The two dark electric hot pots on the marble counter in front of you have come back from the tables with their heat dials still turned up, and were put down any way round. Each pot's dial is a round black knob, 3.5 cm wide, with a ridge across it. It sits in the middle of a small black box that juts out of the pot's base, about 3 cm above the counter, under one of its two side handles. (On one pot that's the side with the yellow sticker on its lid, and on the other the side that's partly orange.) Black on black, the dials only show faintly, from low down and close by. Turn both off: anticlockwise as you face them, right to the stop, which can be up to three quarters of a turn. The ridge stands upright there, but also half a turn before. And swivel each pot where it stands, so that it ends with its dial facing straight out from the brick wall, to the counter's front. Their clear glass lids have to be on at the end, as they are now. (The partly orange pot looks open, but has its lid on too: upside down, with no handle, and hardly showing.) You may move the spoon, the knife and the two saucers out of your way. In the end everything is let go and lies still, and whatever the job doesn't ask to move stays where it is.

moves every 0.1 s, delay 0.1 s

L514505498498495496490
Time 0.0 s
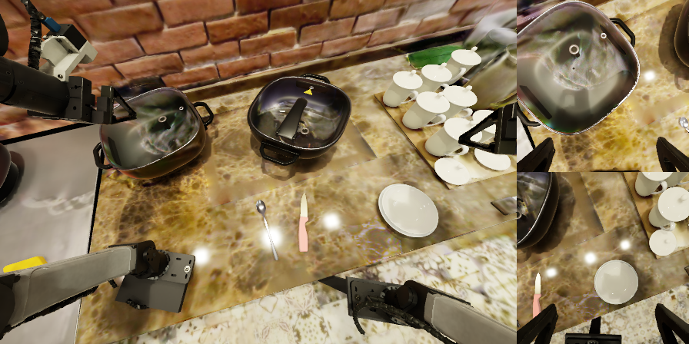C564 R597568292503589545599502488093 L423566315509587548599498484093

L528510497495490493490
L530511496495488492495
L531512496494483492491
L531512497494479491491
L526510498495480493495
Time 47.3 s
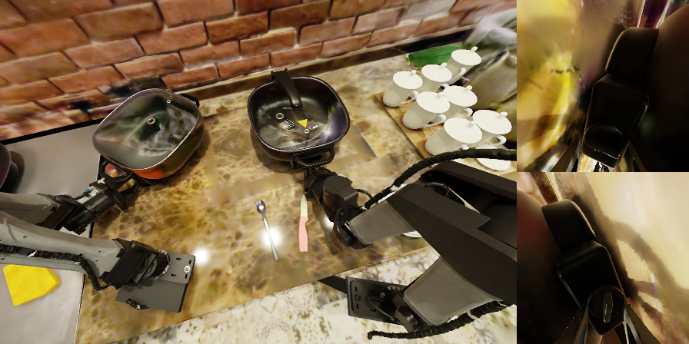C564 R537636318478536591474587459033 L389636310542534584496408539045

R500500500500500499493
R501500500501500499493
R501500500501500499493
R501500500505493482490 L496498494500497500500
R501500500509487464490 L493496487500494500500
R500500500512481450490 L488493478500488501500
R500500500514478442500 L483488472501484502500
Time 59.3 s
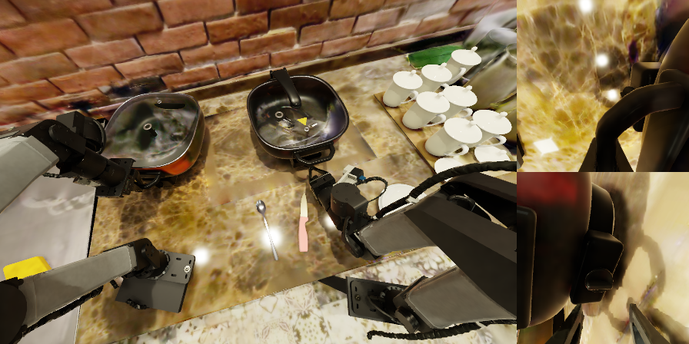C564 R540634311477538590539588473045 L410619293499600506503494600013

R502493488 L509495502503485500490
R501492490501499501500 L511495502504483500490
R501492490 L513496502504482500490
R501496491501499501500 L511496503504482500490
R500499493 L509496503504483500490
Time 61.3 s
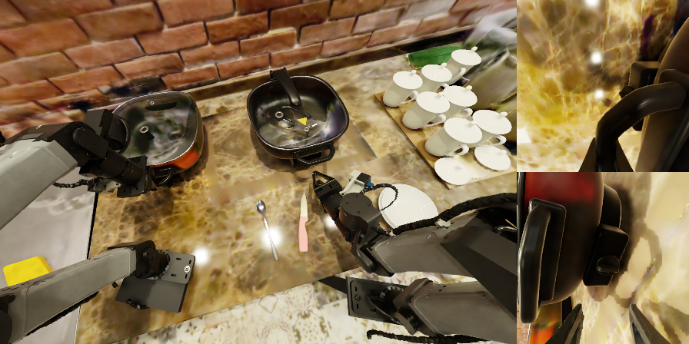C564 R541629306474535590538589476045 L420619294498600507480492598013

L497498501501496501490
L496498501501497501490
L496498501
L496498500
L497498500
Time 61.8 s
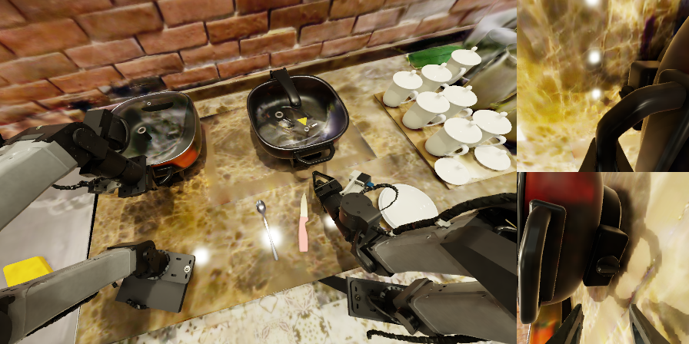C564 R541629306475535590538589476045 L420619295499600508477492597013

L497498500
L497498500
L497498500
L498498500
L499499500
hold
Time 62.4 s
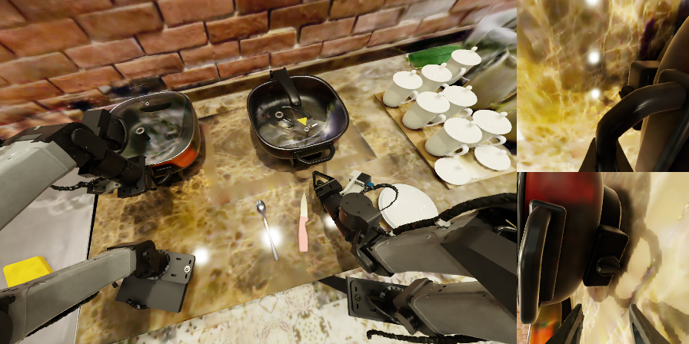C564 R541629306475535590538589476045 L420619295499600508475492597013

hold
L499499500500501501521
L499499500500501501521
L500499500500502501518
L507503500498508498500
L509506499496509497500
L508506499496508497500
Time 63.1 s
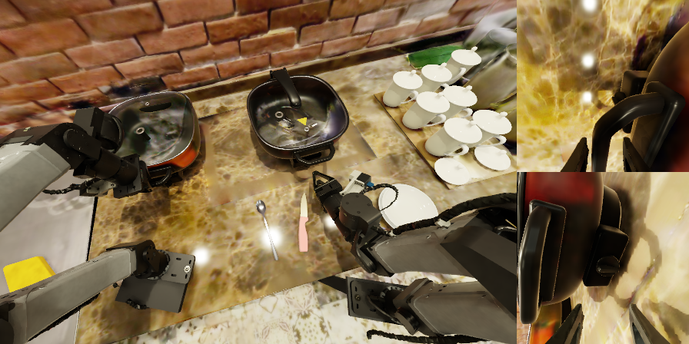C564 R541629306475535590538589476045 L417617295494599511468487594033

L508494498497508497500
L508481497499506497500
L506471496499504498500
L505468493498503498500
L504468488497502498500
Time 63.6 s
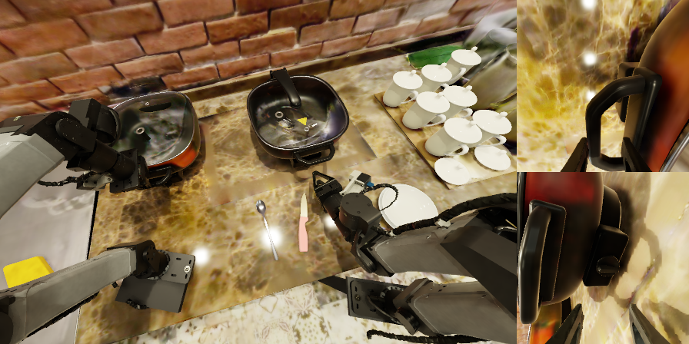C564 R541629306475535590538589476045 L418612297496599511473488596033

L504469486496502498500
L504469485496501499500
L504469485496501499500
L504480486496501499500
L503491487496501499500
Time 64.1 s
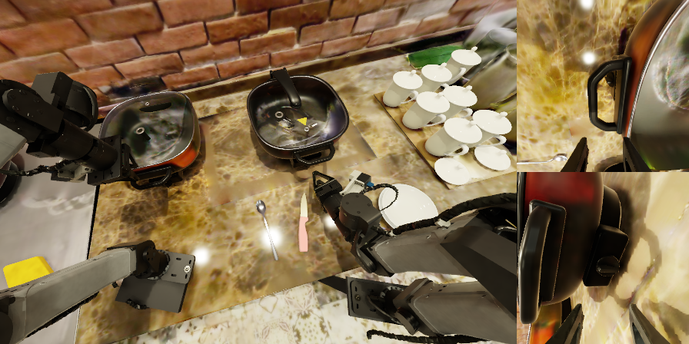C564 R541629306475535590538589476045 L418598296496599512474487596033

L503500488495501499500
L503501491496501499500
L502500494
L502500495
L502500496
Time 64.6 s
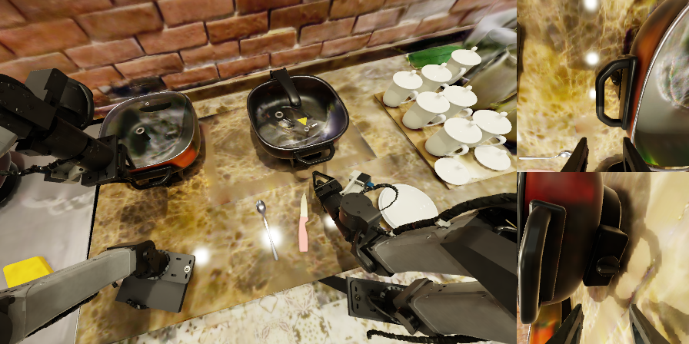C564 R541629306475535590538589476045 L419597294496600509475490596033

L502500498
hold
hold
hold
hold
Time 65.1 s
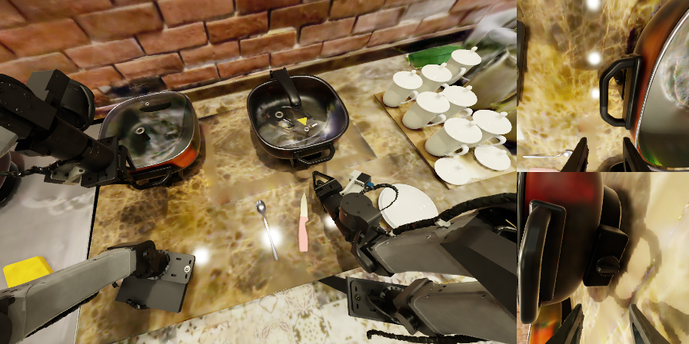C564 R541629306475535590538589476045 L419597293497600508475492596033

hold
hold
hold
hold
hold
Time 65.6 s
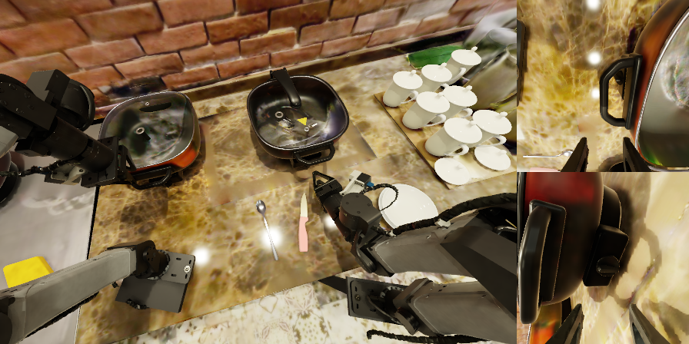C564 R541629306475535590538589476045 L419597293497600508475492597033

hold
hold
hold
hold
hold
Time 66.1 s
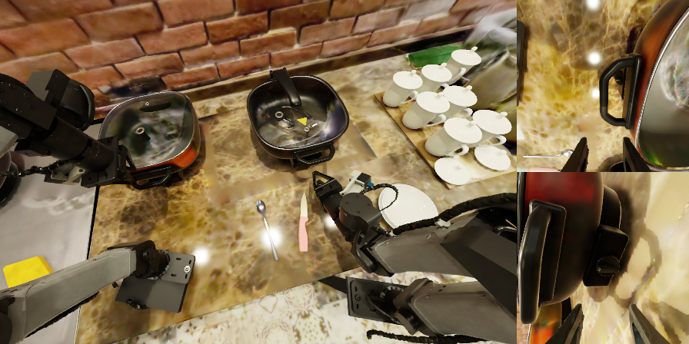C564 R541629306475535590538589476045 L419597293497600508475492597033

done
